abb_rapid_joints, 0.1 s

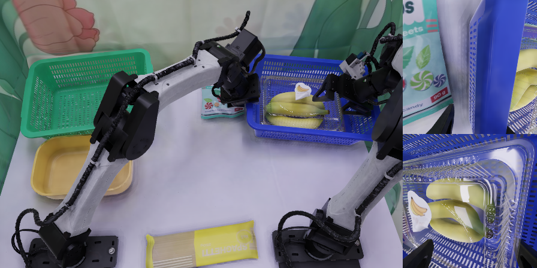R joints -28 108 79 -61 -29 -17, 344 -368 91, 22 42 -88, -13 -88 -46, 93. L joints -46 141 123 -47 12 -44, 377 -159 64, 14 -45 -88, -10 -89 44, 39. Camera -128 -9 768, 50 -2 -87, -3 -100 0
T_ROB_R: MoveAbsJ [-27.7,108.0,79.4,-61.3,-28.8,-16.9], vmax, fine, tool0;
T_ROB_R: g_MoveTo 93.4;
T_ROB_L: MoveAbsJ [-45.9,140.5,123.2,-47.3,12.5,-44.4], vmax, fine, tool0;
T_ROB_L: g_MoveTo 39.5;

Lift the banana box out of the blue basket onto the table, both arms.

T_ROB_R: MoveAbsJ [-26.1,105.2,76.8,-58.4,-28.6,-14.0], vmax, fine, tool0;
T_ROB_R: g_MoveTo 93.8;
T_ROB_L: MoveAbsJ [-46.4,140.1,119.6,-41.3,14.2,-47.1], vmax, fine, tool0;
T_ROB_L: g_MoveTo 40.0;
